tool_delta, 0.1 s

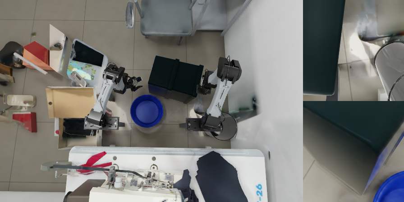R -98 1304 365, 74 60 29, 36 1 -93, 60. L 397 1233 271, 9 100 -4, 99 -9 -11, 5. Camera 1705, 0 99 16, 100 0 0

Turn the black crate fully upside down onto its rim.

R494510510497500499501 L516465498512502515495
